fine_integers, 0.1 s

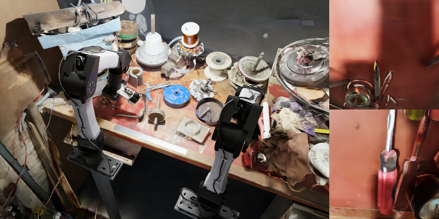R 277 -277 70, -9 -25 -96, 40 -90 20, 41. L 271 307 62, -1 20 -98, -100 -5 0, 44. Camera -400 -253 999, 58 27 -77, 43 -90 0
27729,-27653,7034,28448,5717,-1993,4092,27060,30691,6152,-21715,20567,2203,4440

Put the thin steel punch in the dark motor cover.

27742,-27649,7043,28449,5714,-1972,4190,26691,30780,5737,-21743,20674,2230,4490
